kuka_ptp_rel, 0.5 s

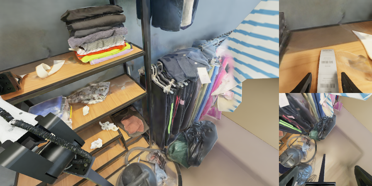R joints -12 77 99 -85 -6 -10, 274 -445 595, 46 0 -89, -1 -100 -1, 94. L joints 78 42 59 -43 41 20, 154 594 620, 78 53 -34, 55 -83 -3, 51. Camera -85 9 840, 70 21 -68, 21 -97 -9

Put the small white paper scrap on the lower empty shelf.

L: PTP_REL {A1 -11.57, A2 1.24, A3 13.44, A4 -9.85, A5 -7.85, A6 -4.58}
L: GRIP(51.4)
